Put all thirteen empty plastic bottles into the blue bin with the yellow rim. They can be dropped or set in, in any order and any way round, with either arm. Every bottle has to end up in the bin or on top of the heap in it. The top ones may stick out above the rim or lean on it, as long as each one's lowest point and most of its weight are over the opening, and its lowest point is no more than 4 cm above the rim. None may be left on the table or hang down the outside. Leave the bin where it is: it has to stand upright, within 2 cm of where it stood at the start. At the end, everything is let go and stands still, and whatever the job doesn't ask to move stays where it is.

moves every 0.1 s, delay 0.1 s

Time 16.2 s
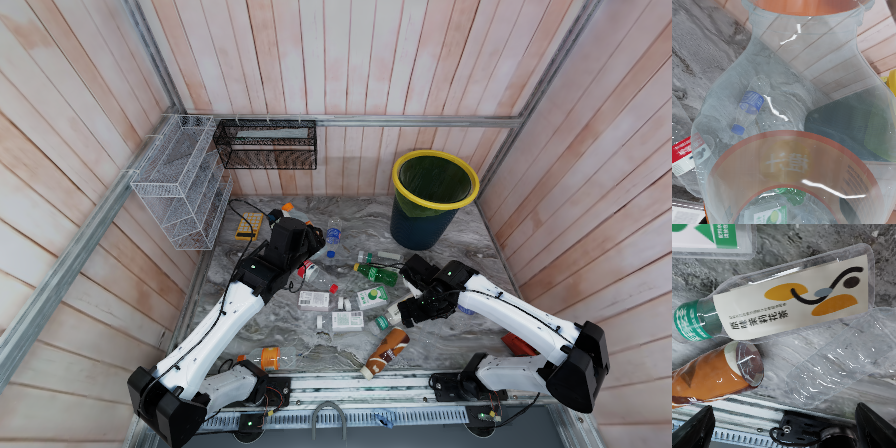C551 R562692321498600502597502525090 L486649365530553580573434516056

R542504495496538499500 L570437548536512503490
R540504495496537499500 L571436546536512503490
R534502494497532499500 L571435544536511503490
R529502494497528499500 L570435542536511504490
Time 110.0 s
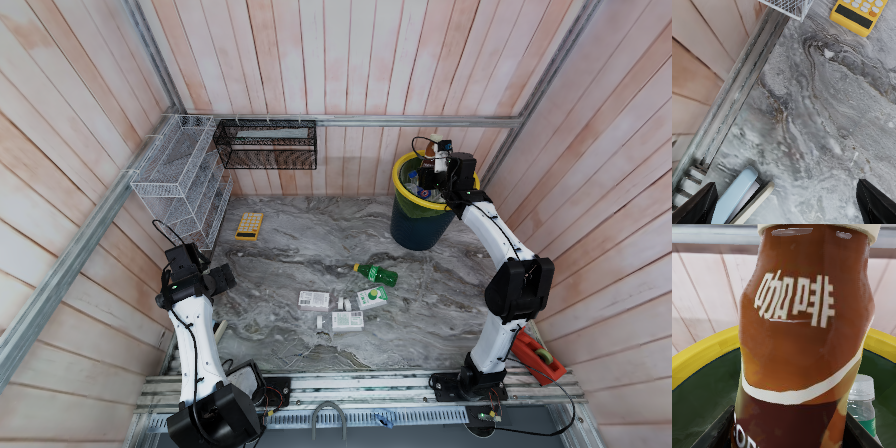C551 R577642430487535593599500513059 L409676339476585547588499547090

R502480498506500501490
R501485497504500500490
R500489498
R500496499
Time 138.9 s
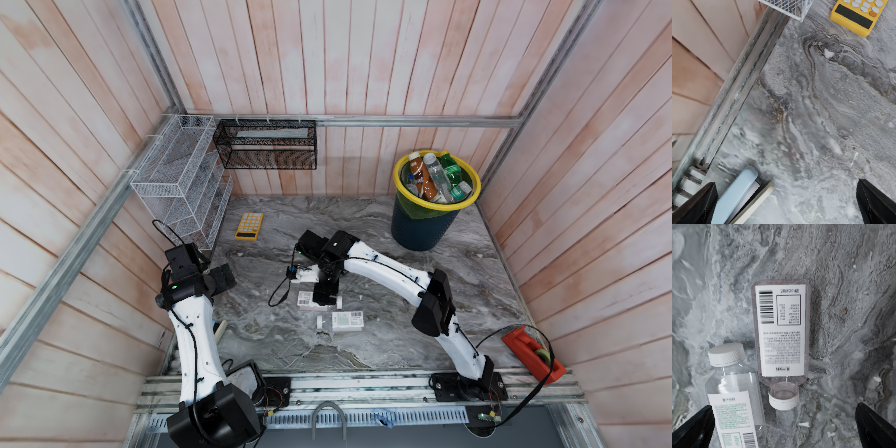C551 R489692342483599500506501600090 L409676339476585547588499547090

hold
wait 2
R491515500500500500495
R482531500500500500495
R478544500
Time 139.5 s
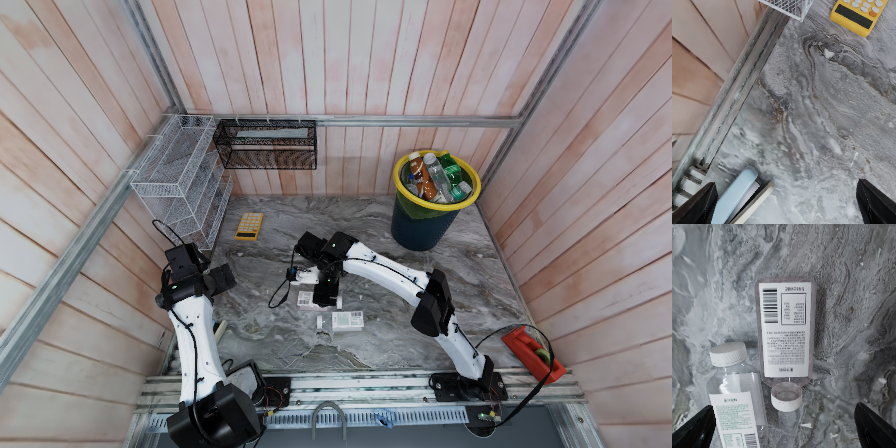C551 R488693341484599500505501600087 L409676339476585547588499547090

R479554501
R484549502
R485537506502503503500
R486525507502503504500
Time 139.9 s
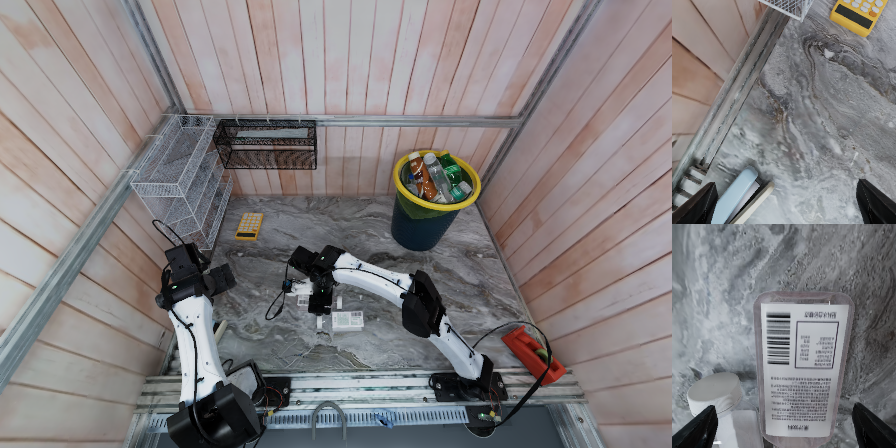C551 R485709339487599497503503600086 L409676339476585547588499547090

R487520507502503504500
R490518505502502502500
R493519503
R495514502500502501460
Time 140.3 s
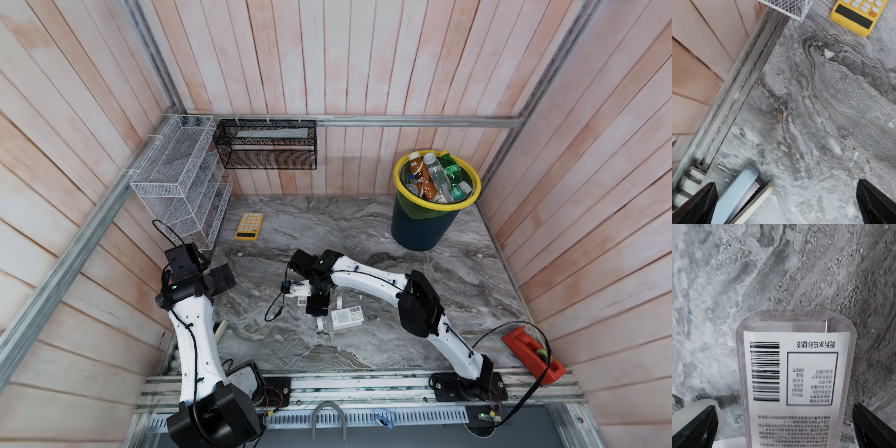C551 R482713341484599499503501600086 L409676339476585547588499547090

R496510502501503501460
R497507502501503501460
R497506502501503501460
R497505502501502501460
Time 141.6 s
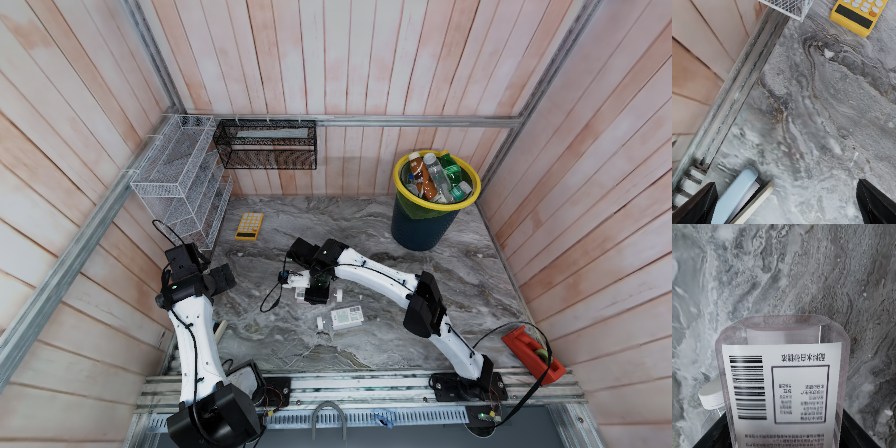C551 R483697342480598502507500600057 L409676339476585547588499547090

R549408547514524519490
R546411549516525521490
R543417548517524521490
R541421550517525522490
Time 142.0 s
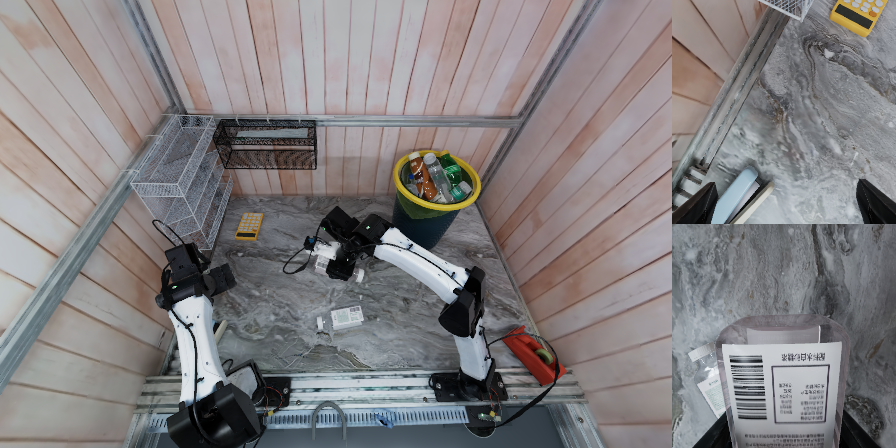C551 R499673354468593517529493595057 L409676339476585547588499547090

R542422551518525522490
R543420552519525523490
R544416552520525524490
R544413552521525524490
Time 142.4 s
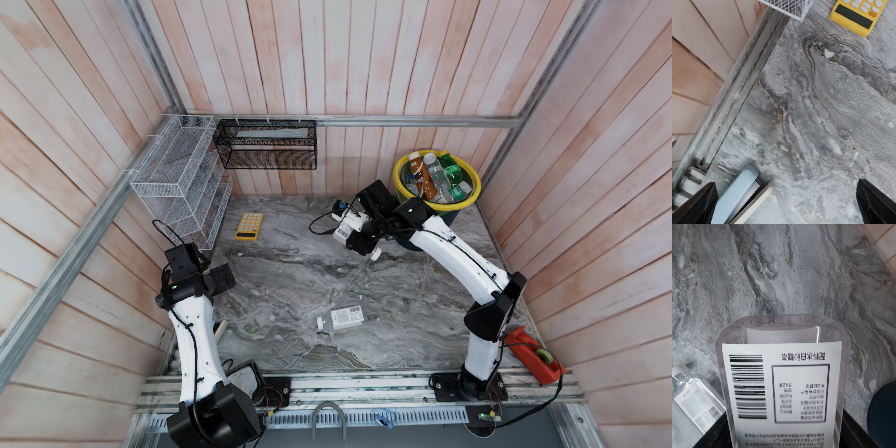C551 R513654368459583537552488584057 L409676339476585547588499547090

R545410552522525525490
R545405552524525526490
R549401552526525527490
R552398552527525527490
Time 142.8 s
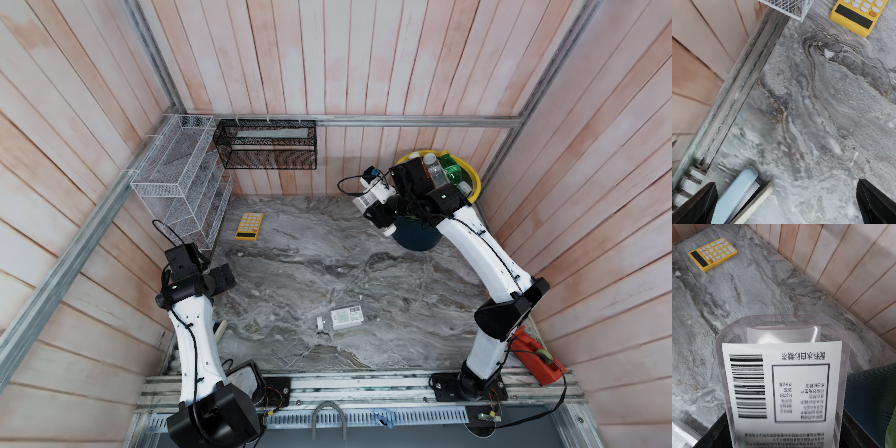C551 R527639384457570557573489568057 L409676339476585547588499547090

R556401553529525527490
R559406555531525526490
R561424557530524525490
R563432557531524524490
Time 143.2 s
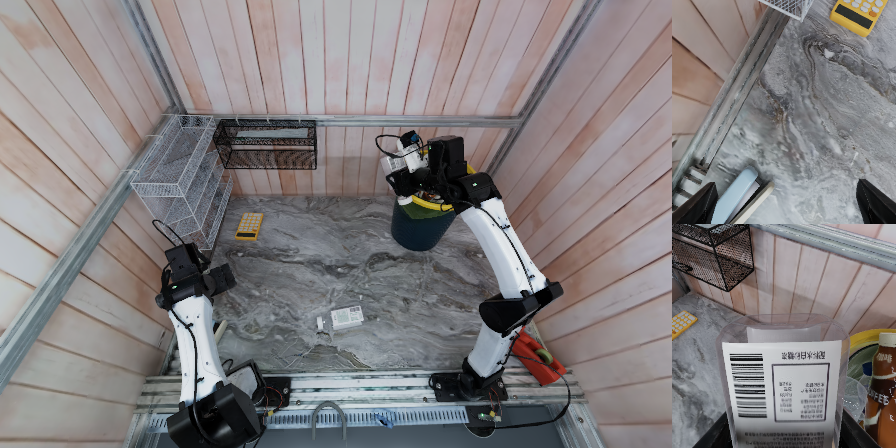C551 R544620400462549578588494546057 L409676339476585547588499547090

R560450553531522523490
R557460547532520522490
R544463533528515517490
R535454520526512512490
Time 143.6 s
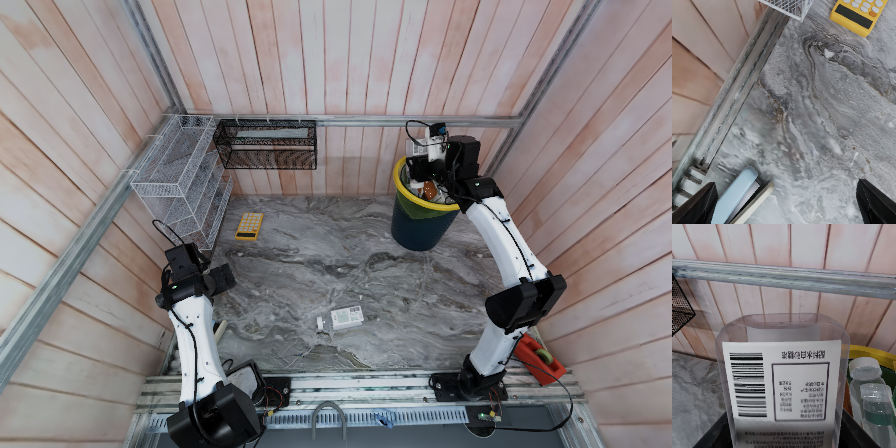C551 R561624418474534590596503526057 L409676339476585547588499547090

R522440507525508509490
R516443501521506507490
R512451497517504506490
R511454495515504505490
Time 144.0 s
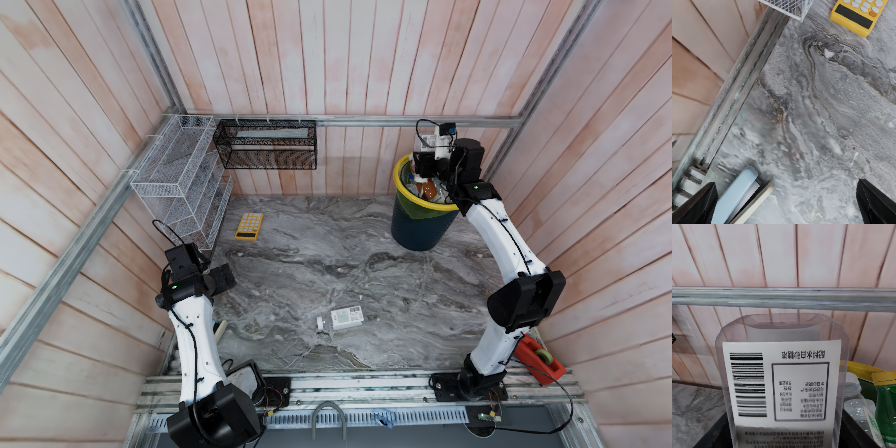C551 R566621423478524595598506521057 L409676339476585547588499547090

R510457495514504504490
R510459494513504504490
R509461494512503504490
R507466494511502503490
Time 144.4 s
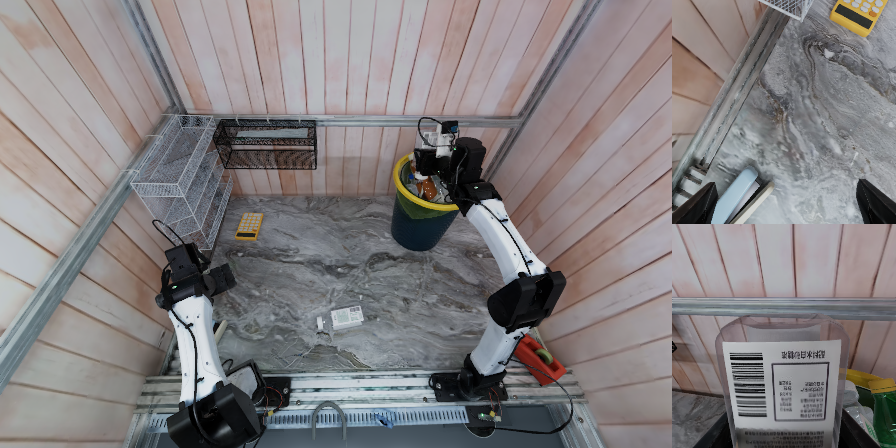C551 R567618423479519596598506520057 L409676339476585547588499547090

R505475496508501502490
R504487499504501501490
R502499502
R500504503
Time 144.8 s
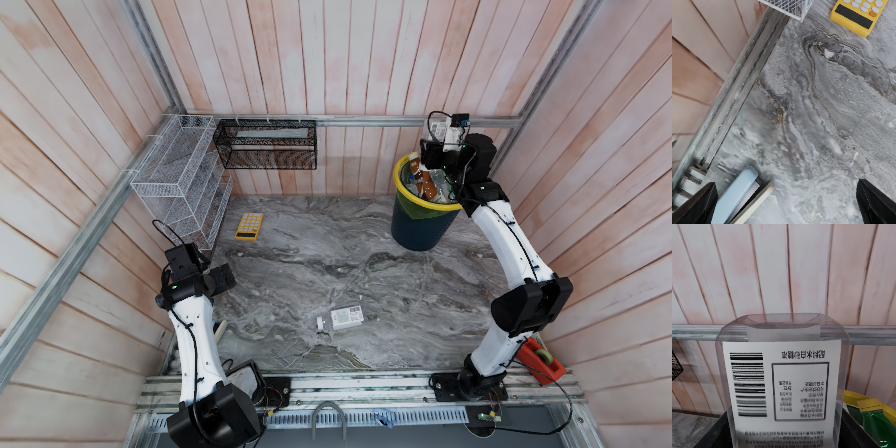C551 R568609421480510598598507519057 L409676339476585547588499547090

R499504503
R499504503
R499504503
R499505503
R499506503
R499508503
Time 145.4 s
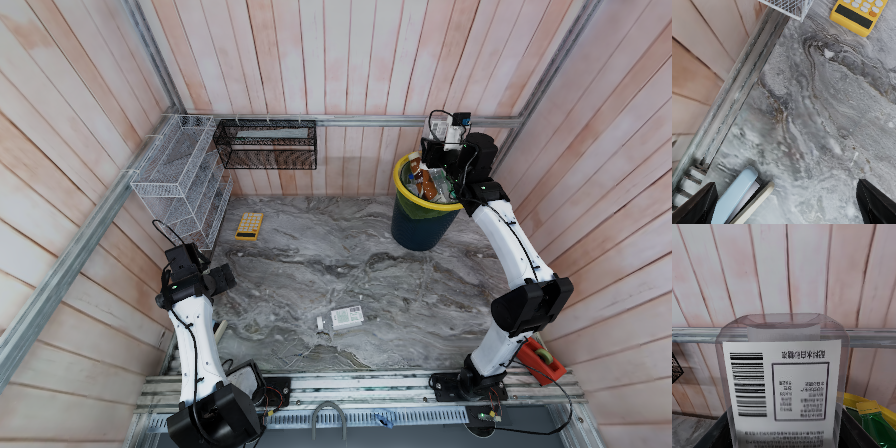C551 R569608421480509598598507519057 L409676339476585547588499547090

R499509503
R499509503
R499508502
R499505501
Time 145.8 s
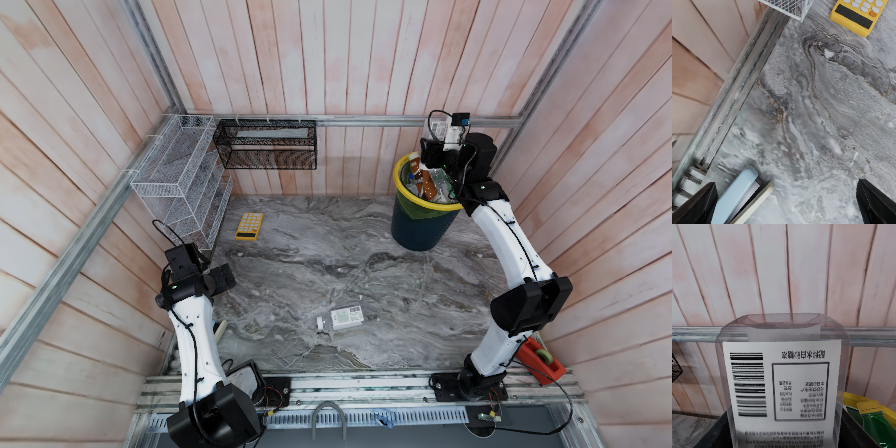C551 R568609421480510598598507519057 L409676339476585547588499547090

R500502500
hold
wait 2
R500514501
R501529503
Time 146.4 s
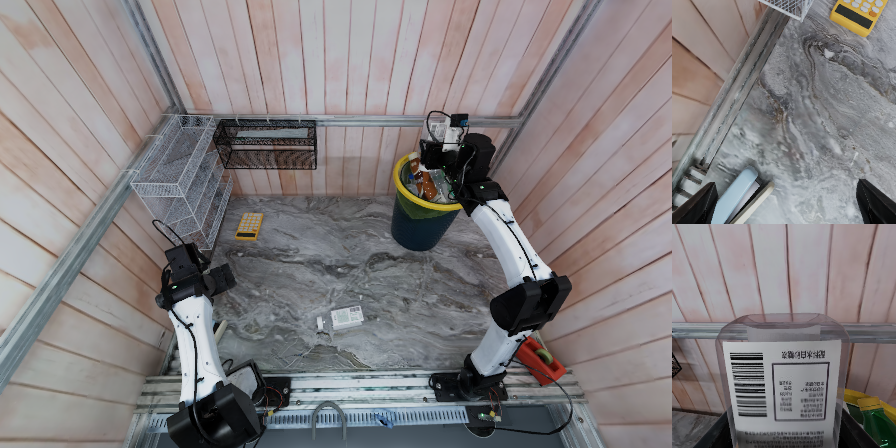C551 R568610421480511597598507519057 L409676339476585547588499547090

R502539504499500500490
R503533501
R502507497506500502490
R501493495508500503490
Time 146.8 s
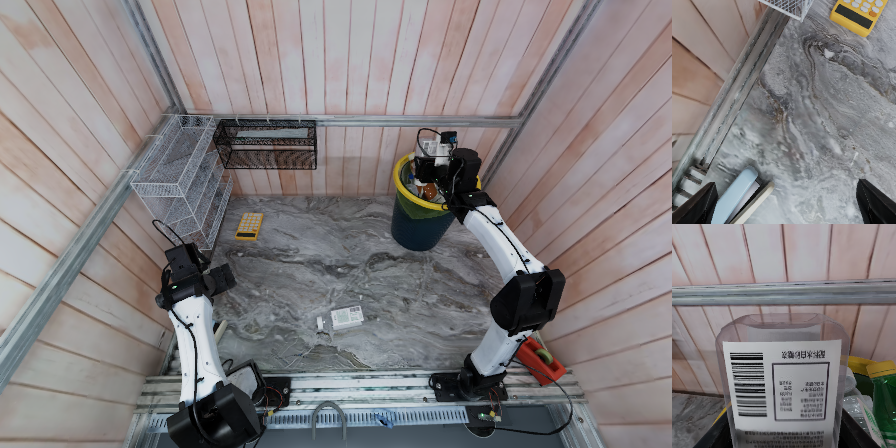C551 R569628424481520596598507517057 L409676339476585547588499547090

R500483493509500503534
R501480491508500502534
R502478485507500502529
R503478480506500502500
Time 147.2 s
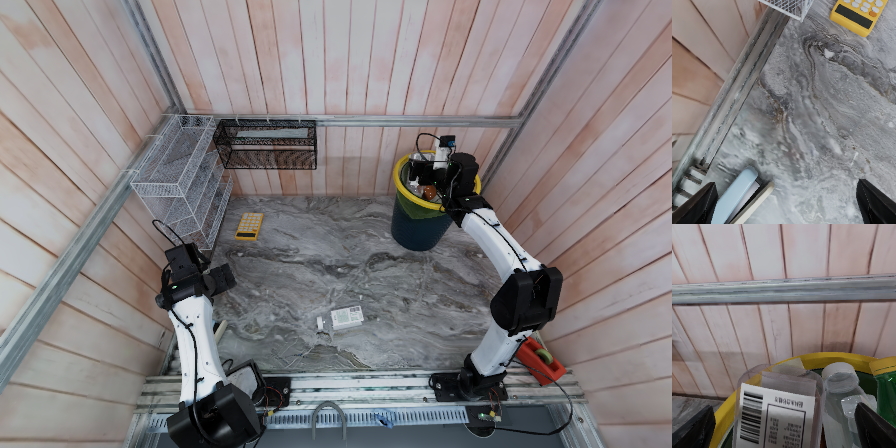C551 R569630425481518597598508517089 L409676339476585547588499547090

R506468462505500501500
R509459448505500501500
R500467437501496496500
R489482433496492489500
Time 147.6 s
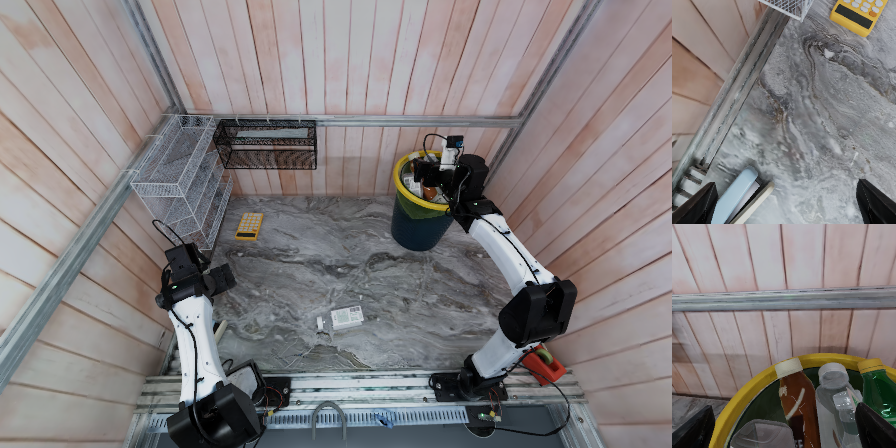C551 R571622416481514597598508518090 L409676339476585547588499547090

R475510436489486482500
R463535440483482476500
R455555442479478472500
R454562441478477470500
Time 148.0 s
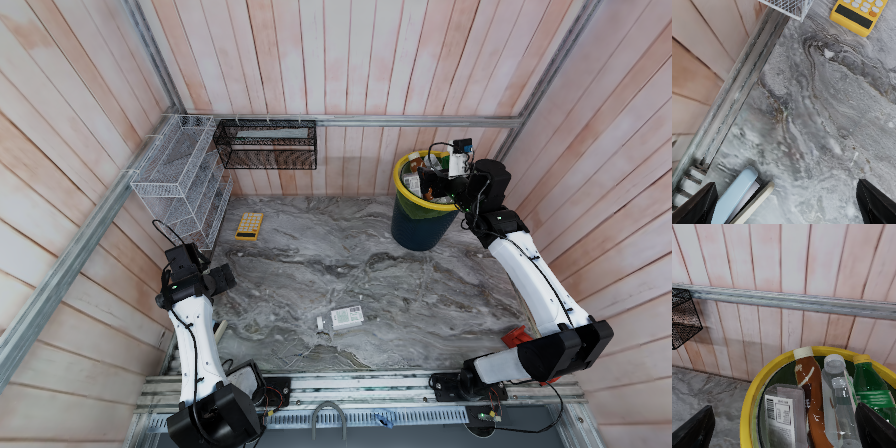C551 R565616397474520594596496528090 L409676339476585547588499547090

R455564439477475470500
R457563437478474471500
R459565437477473471500
R461565437477473472500
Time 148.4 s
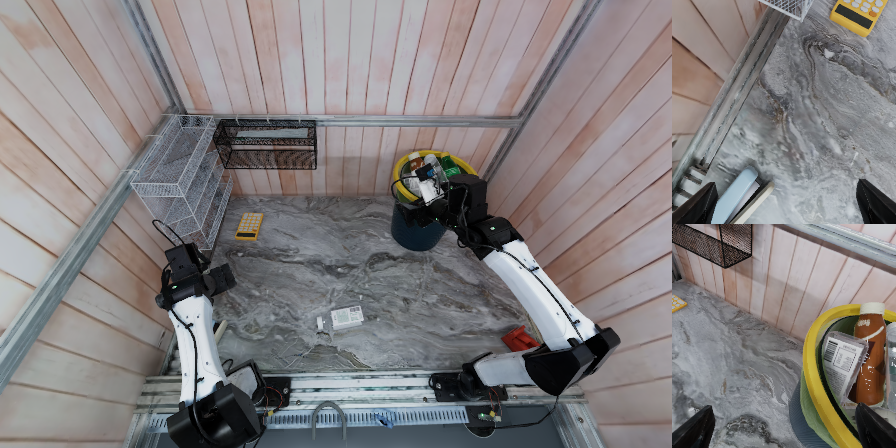C551 R550632382461547579583480552090 L409676339476585547588499547090

R463566437476473471500
R464566440476473471500
R465567443476473470500
R468567443477473470500
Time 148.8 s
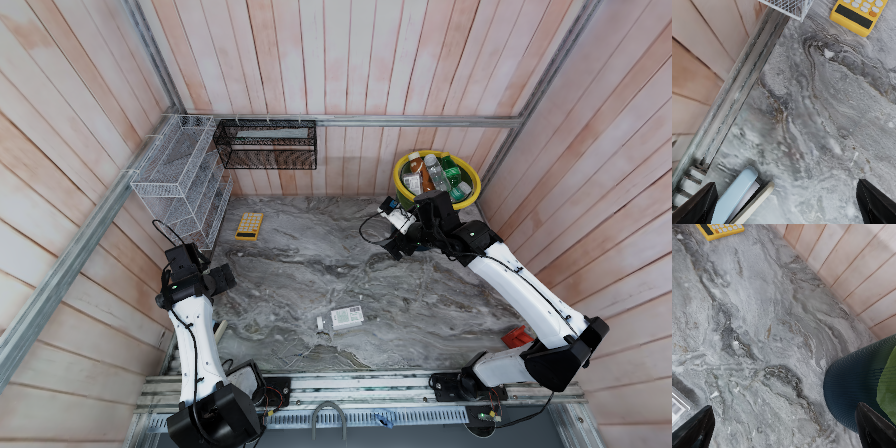C551 R535649364458572555559476577090 L409676339476585547588499547090

R470564443479473470500
R473562443481472470500
R474558444482472470500
R476557445483472470500
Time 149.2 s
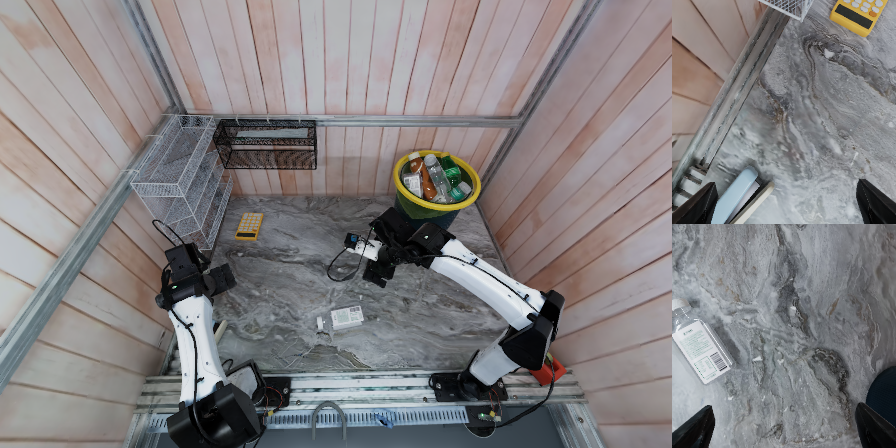C551 R521668349468591528529482594090 L409676339476585547588499547090

R479553447484472471500
R482550449485473472500
R488543454487476474500
R493536458488478477500
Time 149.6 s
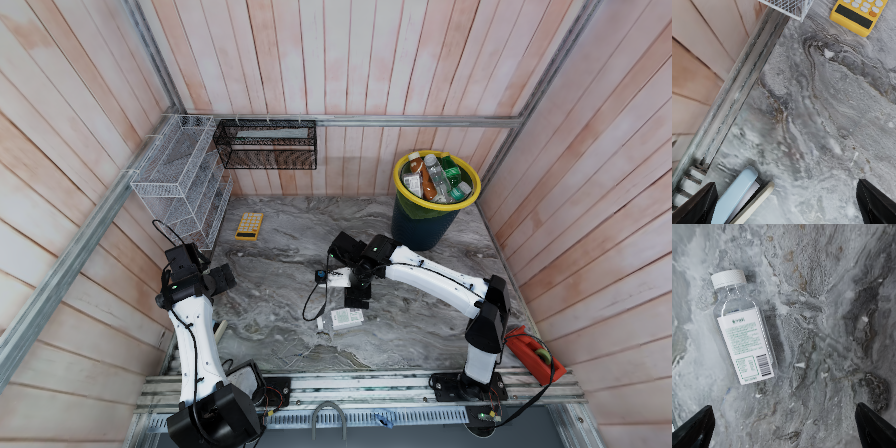C551 R508684336486599508499491600090 L409676339476585547588499547090

R504523469491485482500
R512512479494490487500
R517504486495494490500
R516502488496496492500
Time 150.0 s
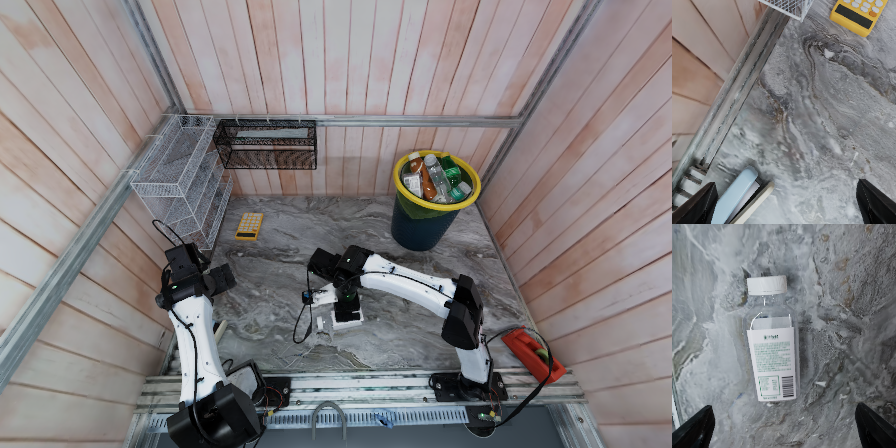C551 R504691330496600502485497599090 L409676339476585547588499547090

R515502488496497492500
R515503488496497492500
R513503489496497493500
R510503491497498495500
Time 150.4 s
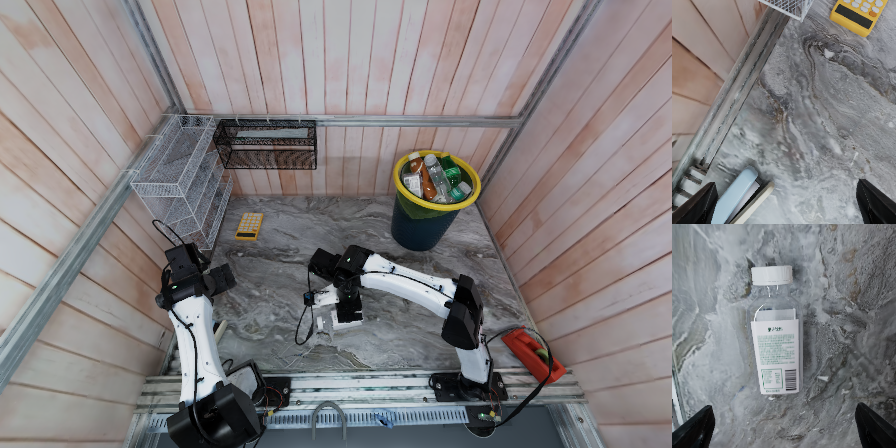C551 R506691329499600501484499599090 L409676339476585547588499547090

R506503494498498496500
R503502496
R502502498
R500502500
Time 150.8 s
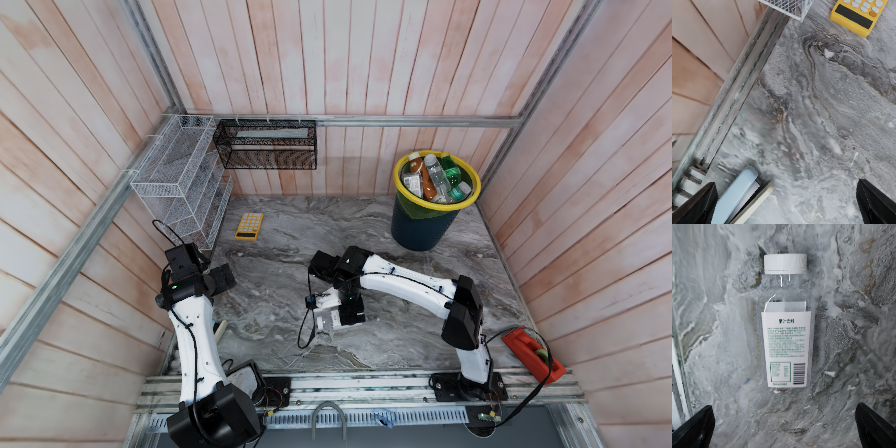C551 R508691327503600499482501598090 L409676339476585547588499547090

R499502501
R499502501
hold
hold
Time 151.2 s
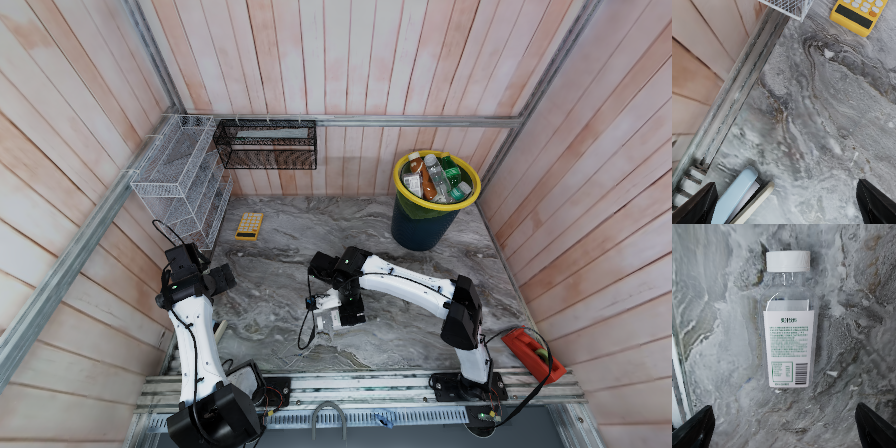C551 R508691327504600499482502598090 L409676339476585547588499547090

hold
R499516501501499501500
R500533502500498501500
R501546501
R498546503501498502500
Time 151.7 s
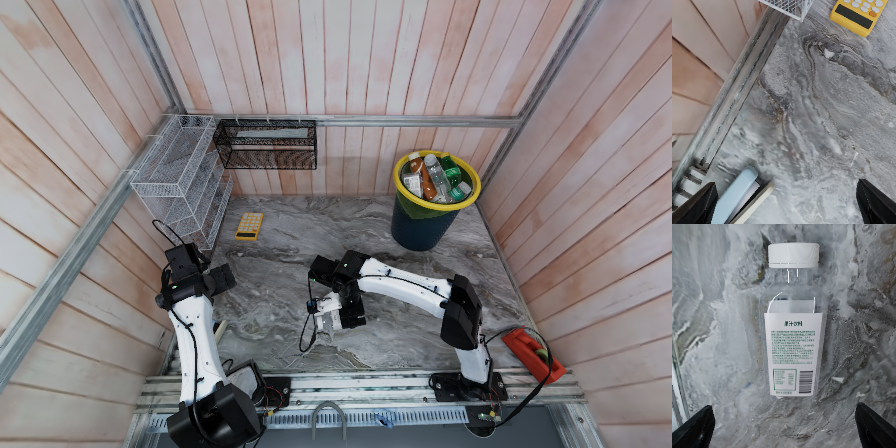C551 R509698326506600497481504598090 L409676339476585547588499547090

R493539505502499504500
R492534506502500505500
R493528505502500504500
R495523504502500503500
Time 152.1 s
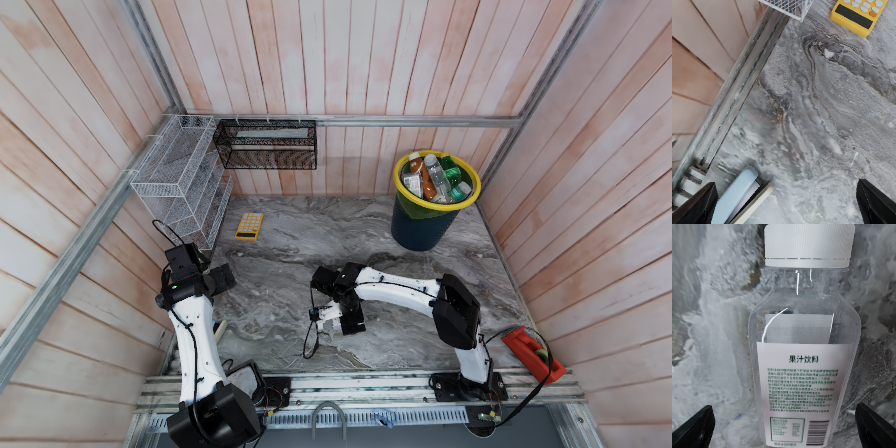C551 R509709326506600498479503598090 L409676339476585547588499547090

R496516504
R498513503
R500509502500500501460
R501508501500500500460
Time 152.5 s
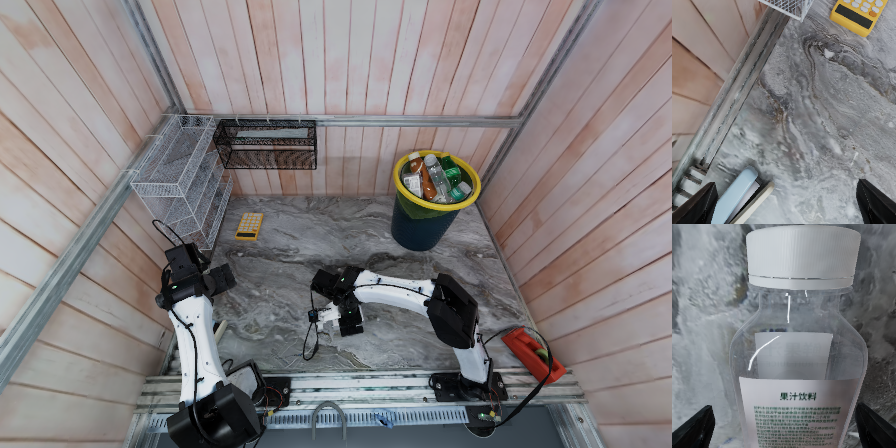C551 R508713327503600499479502598081 L409676339476585547588499547090

R502506500500500500460
R503505500500500500460
R503505500500500500460
R503504500500500500460
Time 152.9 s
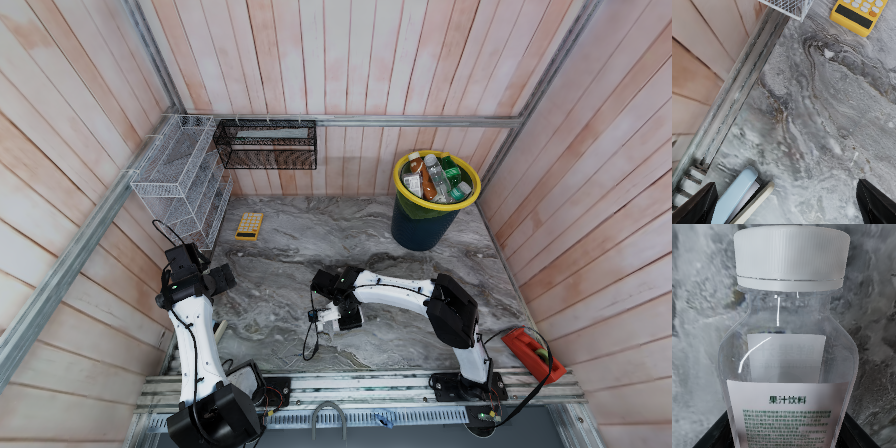C551 R508714327503600499479501598057 L409676339476585547588499547090

R503494500
R503482500
R503461500
R501440501
R508426510503507506490
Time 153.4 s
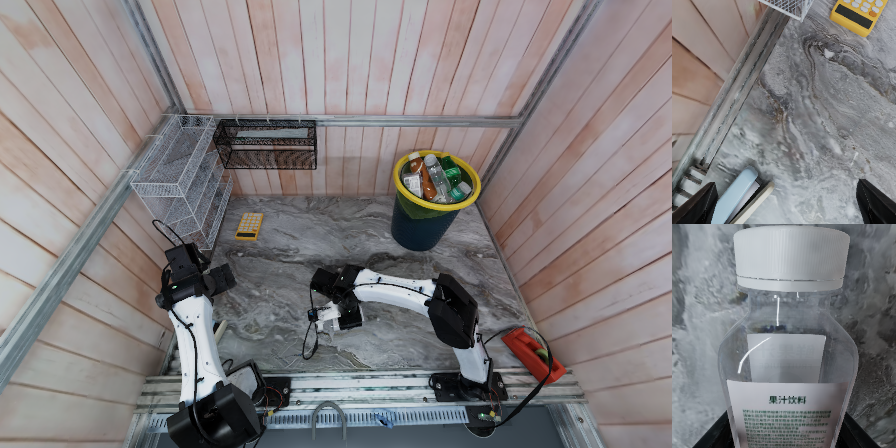C551 R507710327504600499479502598057 L409676339476585547588499547090

R519422516505513509490
R533421524507519513490
R537418534509525517490
R537419540511528520490
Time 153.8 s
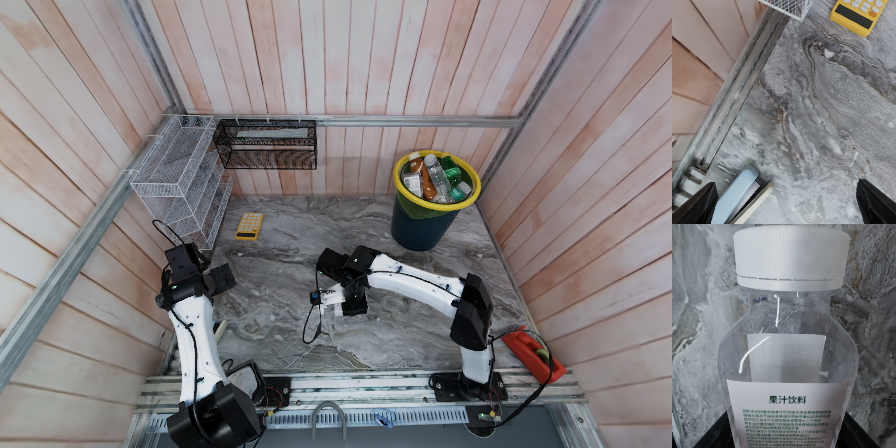C551 R511690332496600503488496599057 L409676339476585547588499547090

R535421541513528521490
R534424542514528522490
R534425543514529523490
R535423545515529524490
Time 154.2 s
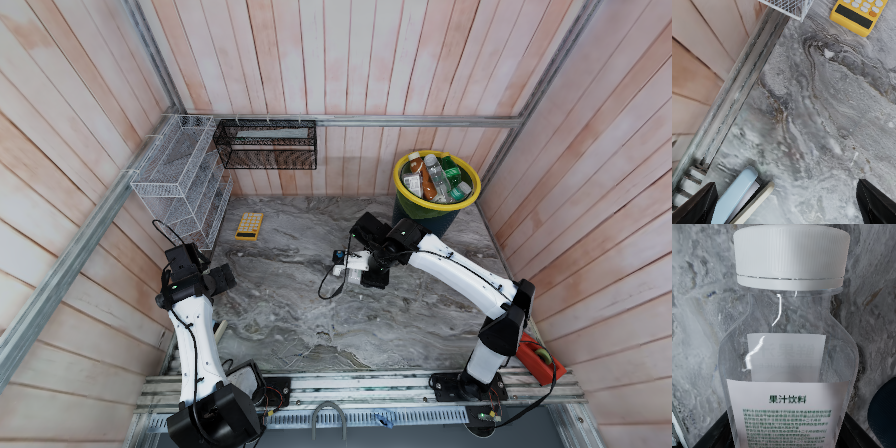C551 R522668346480596518517485597057 L409676339476585547588499547090

R536421546516530524490
R536420546517529525490
R537420546517529525490
R539421546518529525490
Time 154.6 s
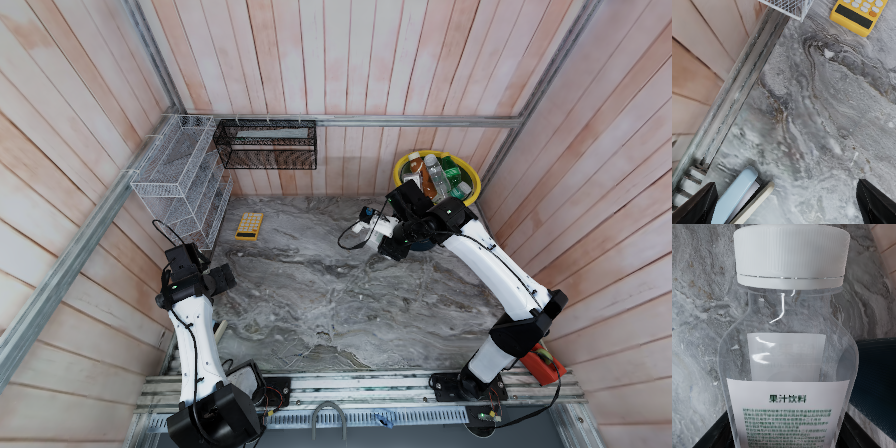C551 R534649361471588538547478585057 L409676339476585547588499547090

R539420547519529526490
R539425550519528526490
R538428554519528527490
R538439561519528527490
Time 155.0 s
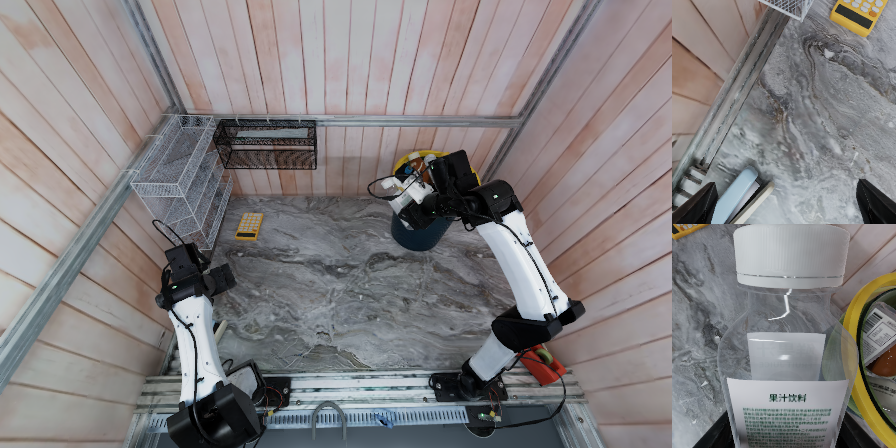C551 R549628375470574560574478564057 L409676339476585547588499547090

R538446565520527527490
R539458566521526526490
R540462568523525526490
R537473566524522525490
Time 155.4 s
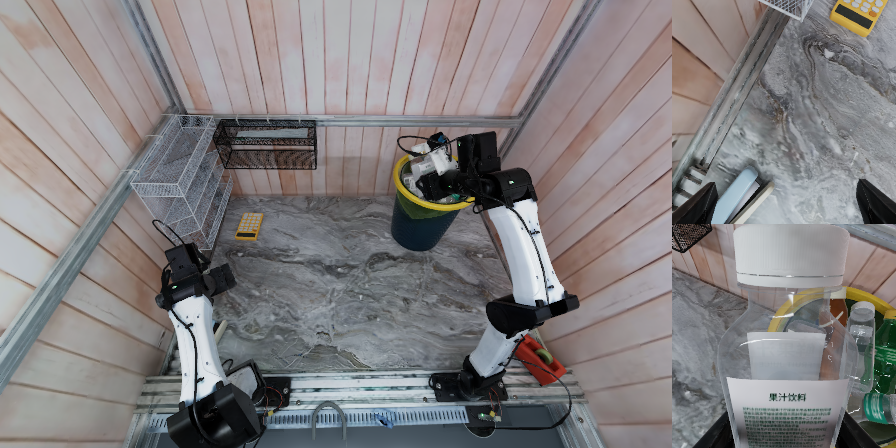C551 R563620393478561576592487537057 L409676339476585547588499547090

R536482564524521524490
R527486552522515518490
R520477538521511514490
R511464524521506510490
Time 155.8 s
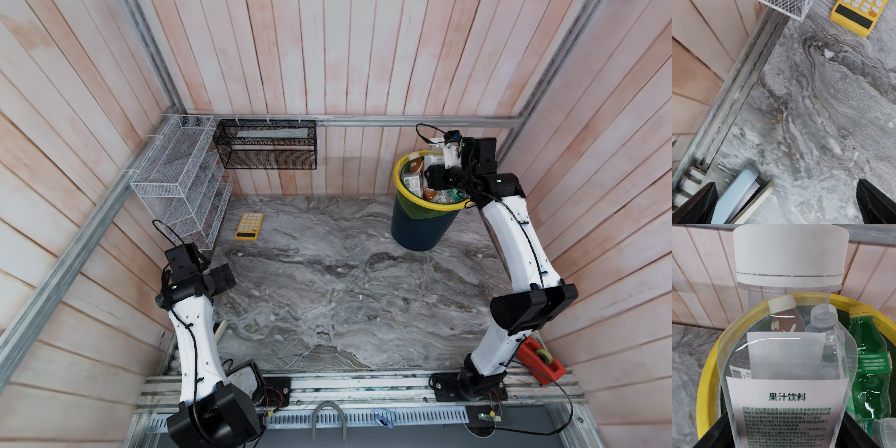C551 R574628408486554583598499518057 L409676339476585547588499547090

R506462516519504508490
R505467511516503506490
R505470508513502505490
R506472506512502505490
